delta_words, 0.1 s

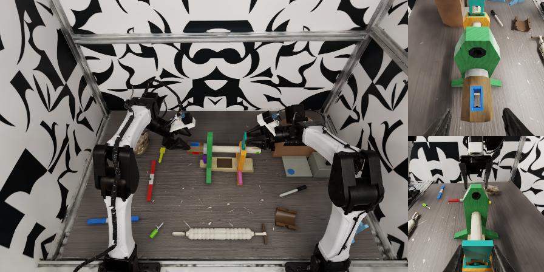R 161 672 537, -97 23 5, 5 0 100, 31. L -65 699 546, 77 64 -3, -4 0 -100, 60. Camera 882, 0 78 63, 100 0 0

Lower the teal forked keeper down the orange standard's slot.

R down 5 away 1 tipaway 1 close 13 L right 0 open 1
